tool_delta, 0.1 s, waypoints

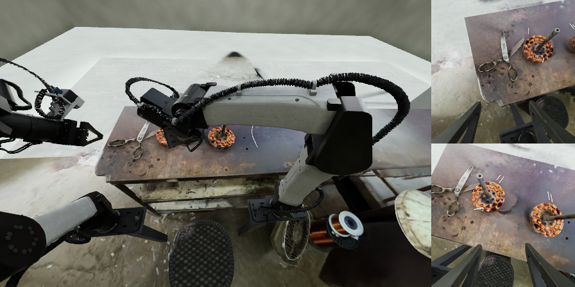R -93 376 326, -18 81 55, 94 -3 35, 69. L -394 353 297, 15 82 54, 98 -8 -16, 77. Camera 549, 3 79 61, 100 -4 0

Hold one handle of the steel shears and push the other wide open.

R503545468505509504509 L507498490507508501503
